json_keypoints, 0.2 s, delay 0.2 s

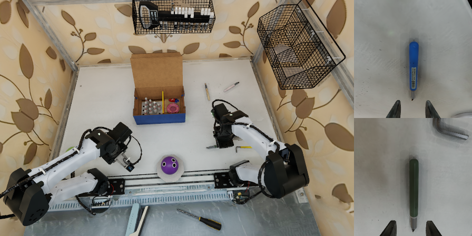R 167 -249 48, 2 1 -100, -99 -11 -2, 32. L 140 240 55, 17 14 -97, -71 71 -3, 28. Camera -141 -33 889, 48 -2 -88, -6 -100 -1
{"right": {"points": [164.2, -250.1, 168.4, 192.8, -246.2, 49.0, 140.8, -251.7, 47.8]}, "left": {"points": [118.6, 223.3, 172.0, 122.5, 257.0, 54.4, 156.6, 222.8, 55.6]}}

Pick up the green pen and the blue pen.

{"right": {"points": [162.1, -250.4, 167.6, 188.7, -247.1, 47.9, 137.5, -252.7, 47.4]}, "left": {"points": [122.8, 222.2, 165.2, 127.2, 262.0, 49.5, 161.5, 226.9, 49.1]}}
